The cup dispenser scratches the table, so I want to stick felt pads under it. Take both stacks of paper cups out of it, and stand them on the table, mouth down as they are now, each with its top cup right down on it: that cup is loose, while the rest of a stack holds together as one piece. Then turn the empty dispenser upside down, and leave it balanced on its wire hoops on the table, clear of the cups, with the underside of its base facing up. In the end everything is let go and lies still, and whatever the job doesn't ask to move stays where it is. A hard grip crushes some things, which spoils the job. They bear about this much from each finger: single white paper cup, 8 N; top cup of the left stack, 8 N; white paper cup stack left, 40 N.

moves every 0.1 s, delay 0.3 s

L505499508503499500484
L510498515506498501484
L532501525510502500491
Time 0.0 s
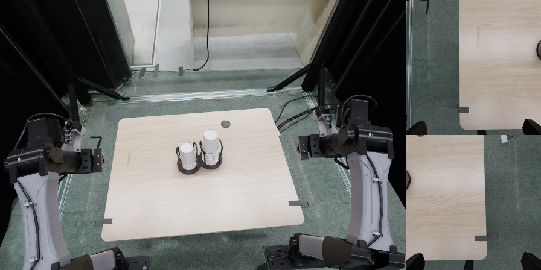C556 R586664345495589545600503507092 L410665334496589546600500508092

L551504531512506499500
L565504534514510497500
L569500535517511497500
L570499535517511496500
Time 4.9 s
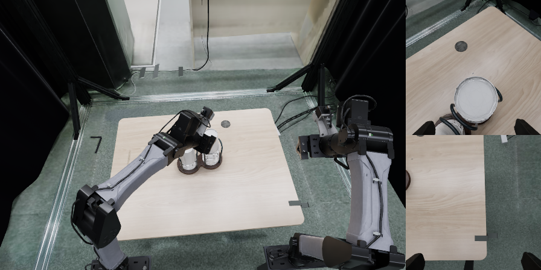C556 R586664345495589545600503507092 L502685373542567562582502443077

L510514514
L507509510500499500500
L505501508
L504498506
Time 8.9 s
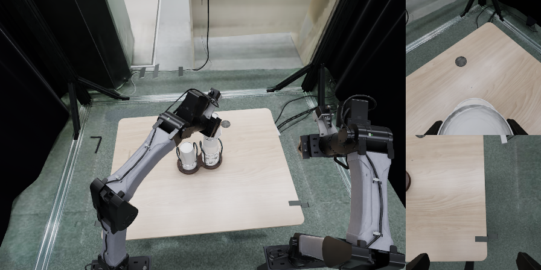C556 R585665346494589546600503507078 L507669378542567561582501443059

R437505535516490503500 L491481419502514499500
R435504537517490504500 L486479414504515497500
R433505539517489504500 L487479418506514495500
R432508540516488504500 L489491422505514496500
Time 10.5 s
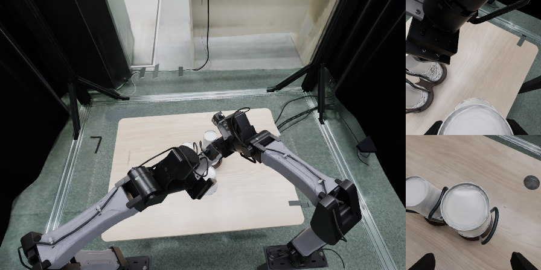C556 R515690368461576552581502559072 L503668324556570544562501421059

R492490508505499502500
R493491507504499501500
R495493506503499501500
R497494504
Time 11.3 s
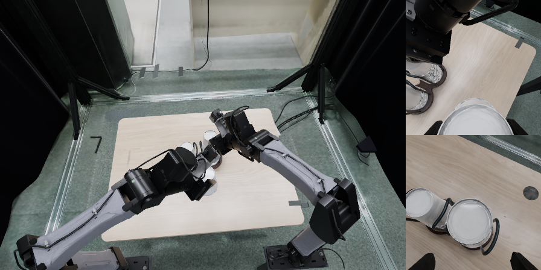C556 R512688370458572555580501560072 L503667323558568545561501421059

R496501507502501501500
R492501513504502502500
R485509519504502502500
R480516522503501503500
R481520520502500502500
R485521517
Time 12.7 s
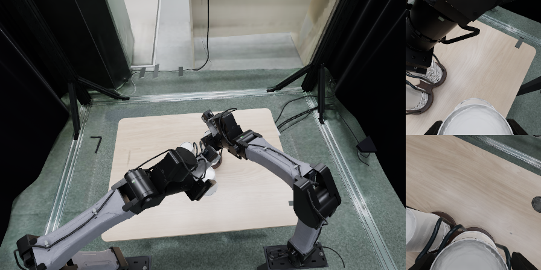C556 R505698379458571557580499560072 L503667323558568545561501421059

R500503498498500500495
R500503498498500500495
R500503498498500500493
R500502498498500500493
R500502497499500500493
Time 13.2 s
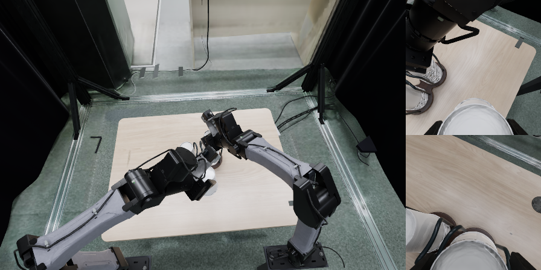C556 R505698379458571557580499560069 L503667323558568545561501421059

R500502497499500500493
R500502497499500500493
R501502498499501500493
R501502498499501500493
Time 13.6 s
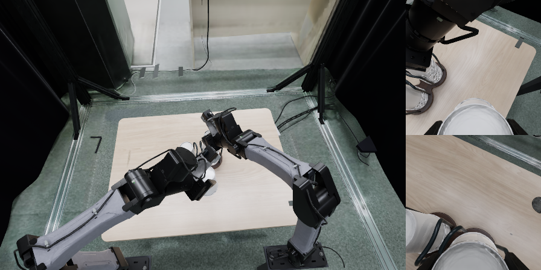C556 R505698379458571557580499560059 L503667323558568545561501421059

R501502498499501500493
R501502498499501500493
R501502498499500500495
R501502498499500500495
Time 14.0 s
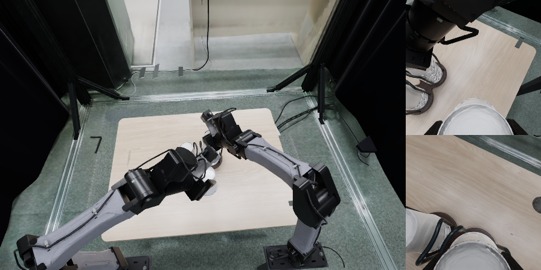C556 R505699379458571557580499560052 L503667323558568545561501421059

R501502498499500500506
R501502498
R501502498
R501502498
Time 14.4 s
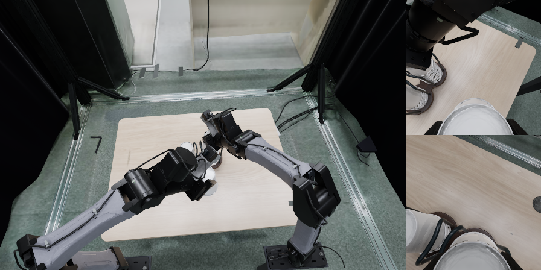C556 R505699379458571556580500560052 L503667323558568545561501421059

R501502498
R501502498
R501502499
R501502499
R501501499
R501501499
R501501499
R501501499
R502501499
R501501499
R501501499
R501501499
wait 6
R502501497498500499500
R504502496497500498500
R505496495496500497500
R505490495495500497500
R506476495495500496500
R506463495495500497500
R504449499
R501440503
R500438505
R499440506
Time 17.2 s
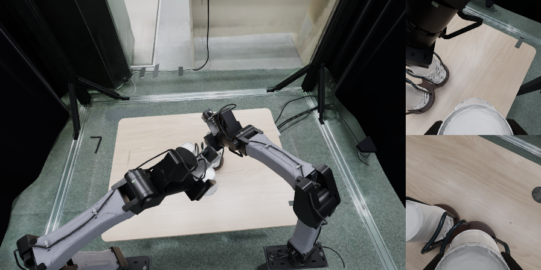C556 R507695376462577551580500560052 L503667323558568545561501421059

R498447507
R498454506
R499458504503500501500
R500458501504500502500
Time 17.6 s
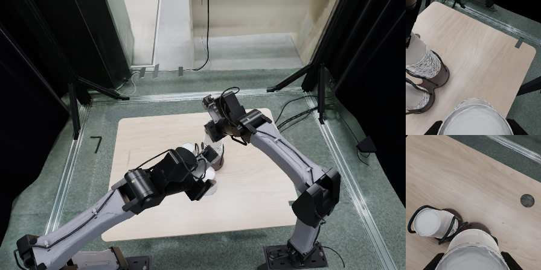C556 R507676376461576552580500560052 L503667323558568545561501421059

R506458489508499504500
R511457479511499507500
R517469468511499507500
R519467464514498509500
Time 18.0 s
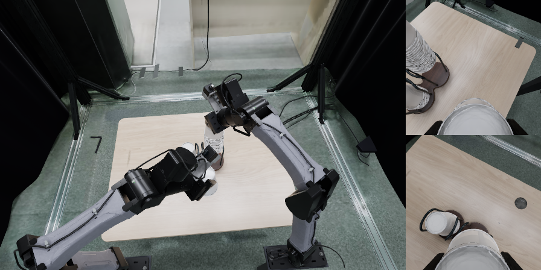C556 R508665375461577551580500560052 L503667323558568545561501421059

R514479471517498511500
R509496480517498512500
R507514485515498510500
R505520488515499509500
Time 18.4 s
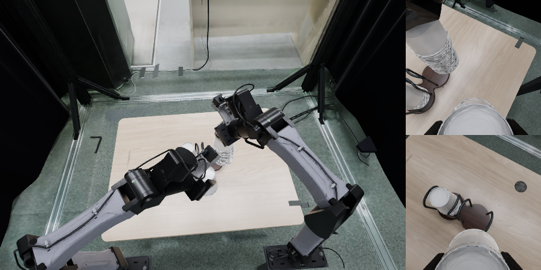C556 R517666361462578549580500560052 L503667323558568545561501421059

R504518490516498510500
R504514490517498511500
R500509497517498511500
R496506502516498511500
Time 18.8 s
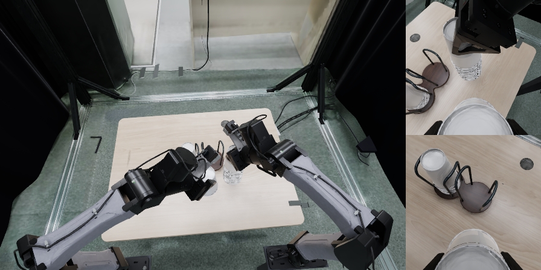C556 R526683348463579549580500561052 L503667323558568545561501421059

R490501512515498510500
R487499516514498509500
R485491519514498509500
R486492518512498508500
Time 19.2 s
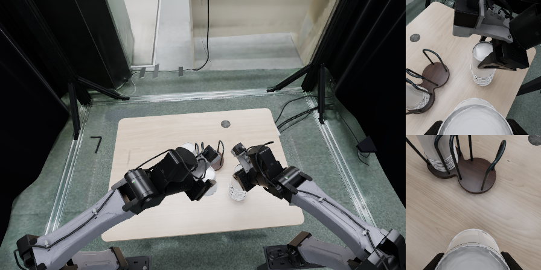C556 R532699339462578549579500561052 L503667323558568545561501421059

R489495514508498505500
R491498511506498503500
R493498509504498502500
R494499507503498501500
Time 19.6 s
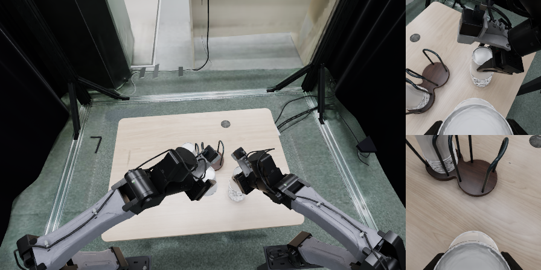C556 R531702340459574553579500561052 L503667323558568545561501421059

R494499507503498501500
R494499507503498501500
R495499506503498501522
R495499506503498501522
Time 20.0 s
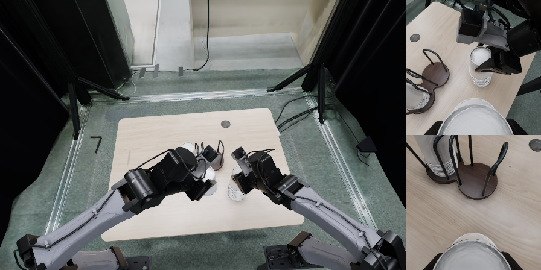C556 R531702341458573554579500561052 L503667323558568545561501421059

R494497507503498501513
R493490509505499502500
R493487509505499503500
R494487508505499503500
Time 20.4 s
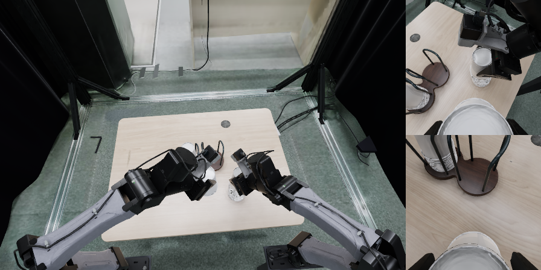C556 R531705340459574553579500561073 L503667323558568545561501421059

R497491504503499501500
R499496500500499500500
R503494494498499498500
R505490489496498497500
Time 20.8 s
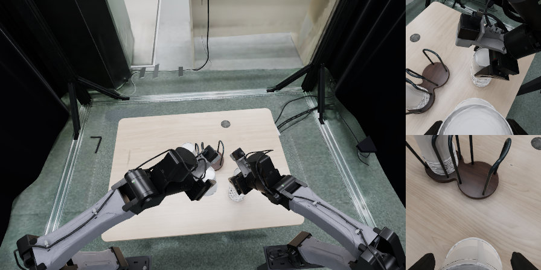C556 R530704342458573554579500561073 L503667323558568545561501421059

R508474484496496498500 L501499501
R510460479497495498500
R513454494499493500500 L504498503501500499500
R515457511500492500500 L507497505
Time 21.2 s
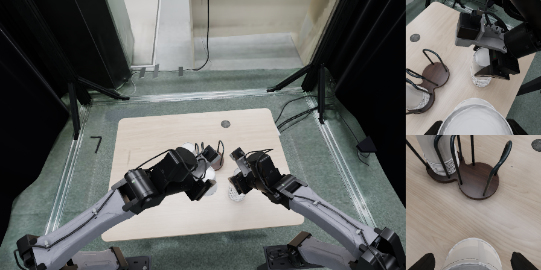C556 R530703341458573553578500563073 L503667323558568545561501421059

R522474537498493498500 L513497509
R523489552496492497500 L520497514
R523498559493492496500 L524495516
R523498559493492497500 L524492516502500497500
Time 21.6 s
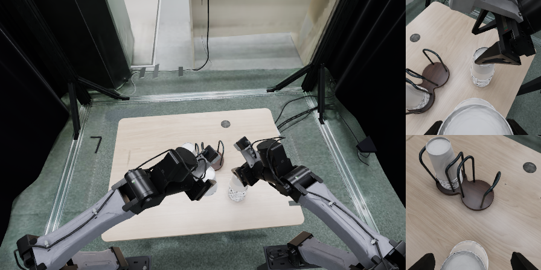C556 R532686345453569555575499566073 L503667324557569545561501421059

R521493558494492498500 L519489513502500496500
R521492557495494499500 L515488511502500496500
R518493544496497499500 L511488508502500496500
R514496532496500500500 L509488507503500497500
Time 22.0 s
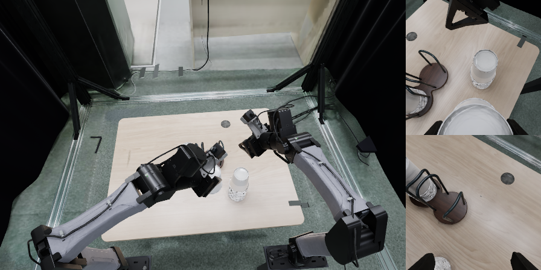C556 R540684370454572552574499567073 L507670327555571544561501421059

R508500510495500500500 L508489506502500497500
R504502499495499500500 L508489506502500497500
R502505492494499500500 L507490506502500497500
R502505491494500501500 L506491506502500497500
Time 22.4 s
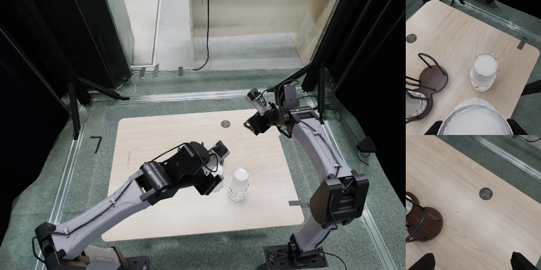C556 R545681389454571553573496568073 L509670328556571544561501421059

R502505492494500501500 L505492505502500497500
R502504493494500501500 L504494504
R502503494495500501500 L503496502
R502503496496500500500 L502498501
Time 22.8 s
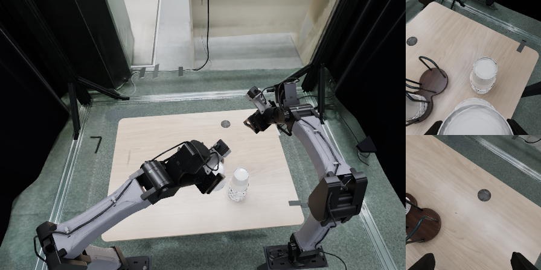C556 R545680389454572553573496568073 L510668329557570544561501421059

R501504497
R500503498
hold
hold
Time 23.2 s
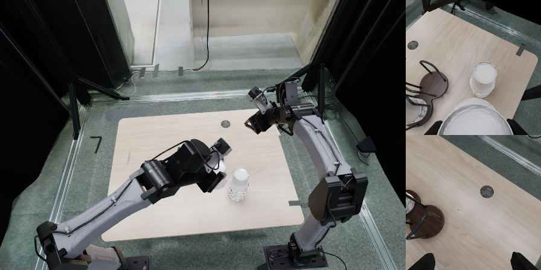C556 R546681388454573550573499569073 L511667329558568545561501421059

hold
hold
L503501501
L507501503
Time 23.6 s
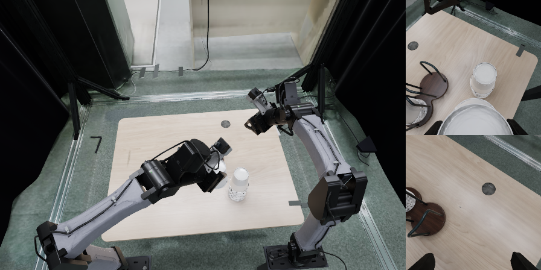C556 R546682387454575548573500569073 L511667329558568545561501421059

L517503506499501502500
L526503509499502502500
L533505510499503502500
L535508508498503503500
L538504509499503502500
L540500510500503500500
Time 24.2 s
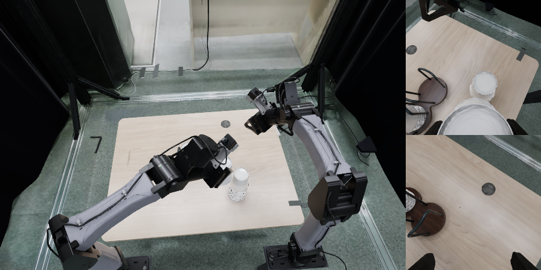C556 R546681387454574548573500569073 L517667333558568545560501420059

L532504507500503500500
L524511505500502500500
L513518501
L508519499
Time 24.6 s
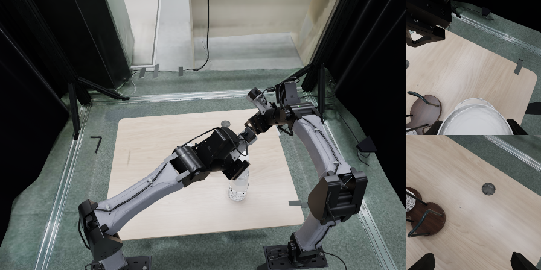C556 R546681388454574548573500569073 L531667339560566544558501419059

L502520496499501502500
L497524494497501504500
L497516494498501504500
L498511494499501503500
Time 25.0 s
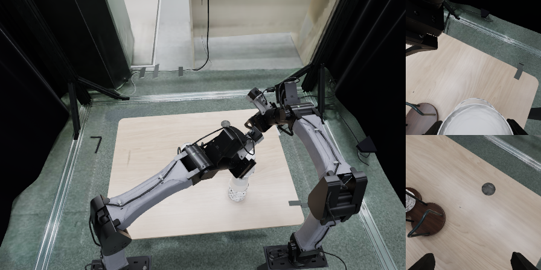C556 R546681388454574548573500569073 L535671341561566544558501418059

L498508494
L498508494
L498508495
L498508495
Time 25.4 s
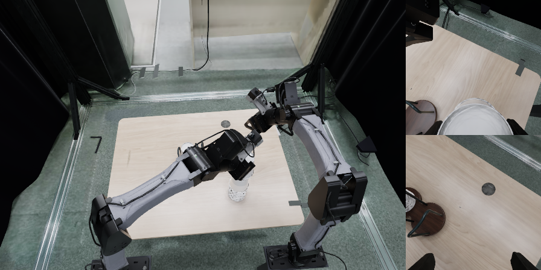C556 R546681388454574548573500569073 L535674340560568543558501418059

L498507496
L498503497
L498500499
L498498500
L498498500
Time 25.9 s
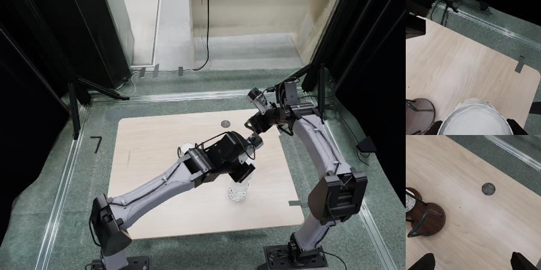C556 R546681388454574548573500569073 L535676339559569542557501418059

L498498500
L498498500
L498498499
L499498499
L499497500
L499496500
L499495500
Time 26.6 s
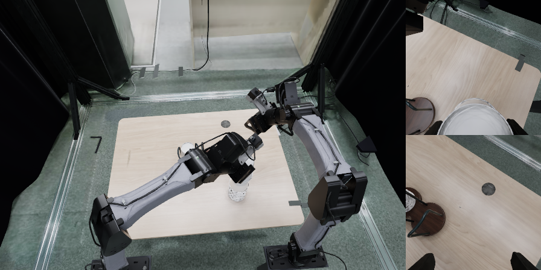C556 R546681388454574548573500569073 L535677339558570541557502418059

L499495500
L499496500
L499496500
L499497500
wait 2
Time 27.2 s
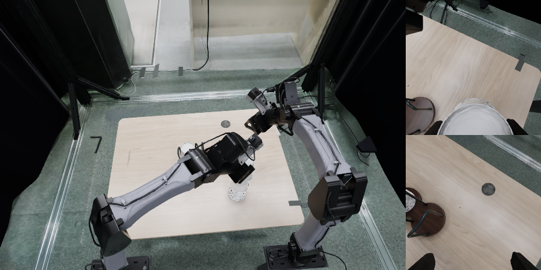C556 R546681388454574549573500569073 L534677339558570541557502418059

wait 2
L502500502500500498500
L505499503501500497500
L505504504502500496500
L506509503502500496500
L505518504502500496500
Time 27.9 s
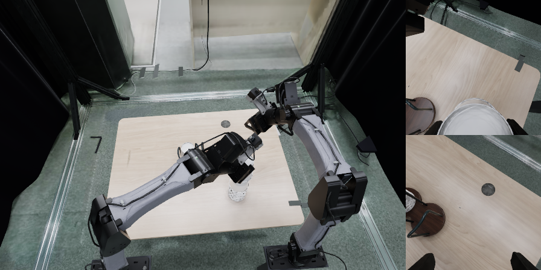C556 R546681388454574549573500569073 L534676339559569542557502418059

L507521504502500496500
L507525504502500496500
L507526504502500496500
L506526504502500496500
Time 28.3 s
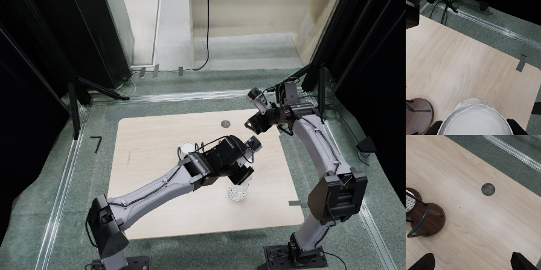C556 R546681388454574549573500569073 L534681339559569542557502418059

L505526504502500496500
L505521503502500497500
L505518503
L504513502501500498500
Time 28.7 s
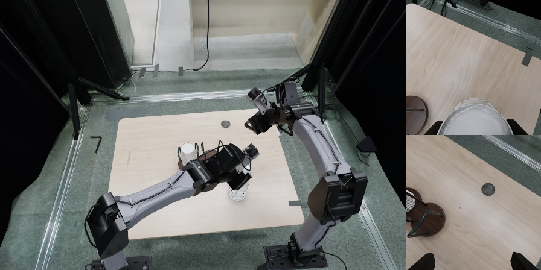C556 R546681388454574549573500569073 L534692339559569542556502417059

L502513501500500499500
L501510500499500500500
L501509500
L501508500499500501517
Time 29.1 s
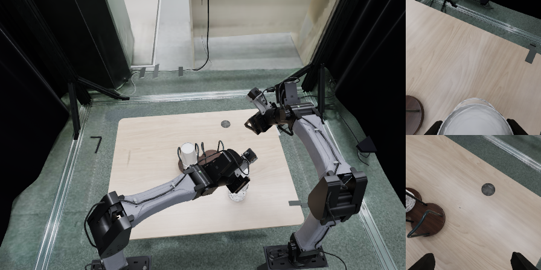C556 R546681388454574549573500569073 L534697339559569542556502417059

L501508500499500501517
L501508500499500501510
L501508500
L501508500
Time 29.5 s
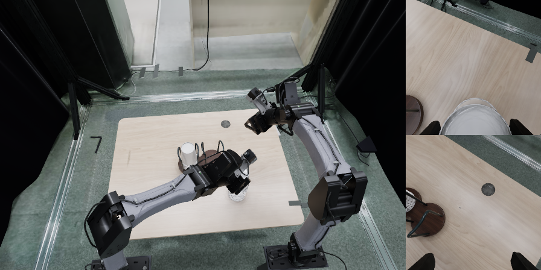C556 R546681388454574549573500569073 L534698339559569542556502417071

L501508500
L501508500
L501508500
L501507500
L501507500
L501506501
L501506500
L501506500
L500503500
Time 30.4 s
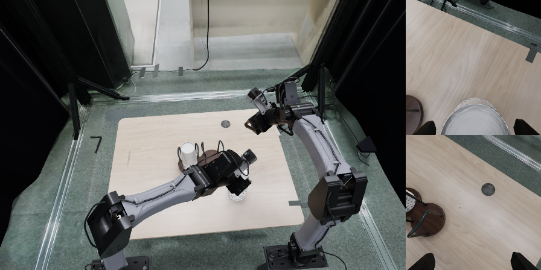C556 R546681388454574549573500569073 L534698339559569542556502417075

hold
hold
hold
R490502498501496500500 L495498496499500502500
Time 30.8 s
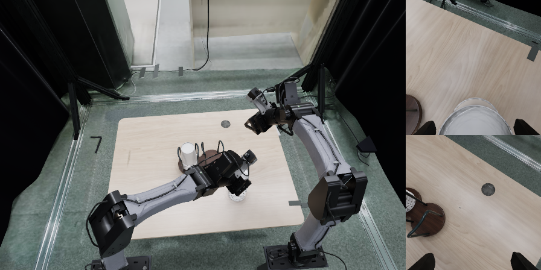C556 R546681388454574549573500569073 L534700339559570541556502417075

R480503496502491500500 L489496493497500504500
R460510488501484499500 L483480488497501504500
R440517480499477499500 L477465483497502504500
R424525473496472498500 L467450484498502502500
R421533471494470498500 L461435487
R422534472493470497500 L445442493501500498500
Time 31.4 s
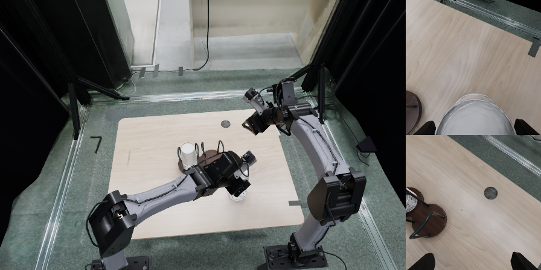C556 R541681387452573547567497574073 L532701338556573540556502417075

R424529472494470498500 L429457500500498500500
R427524472494472498500 L415478502498497503500
R430524470493473497500 L410494499496497507500
R447523475493480497500 L412500495495499507500
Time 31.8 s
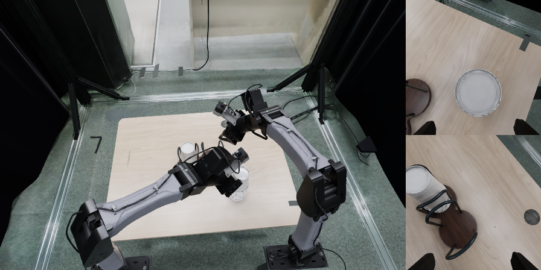C556 R516688379442576530542496591073 L522688335557572539556500417075

R463521479493486497500 L415498493495500507500
R484516484493493498500 L416496492495500506500
R494511490494497499500 L418495491496501505500
R498510490493498499500 L421497491496500504500
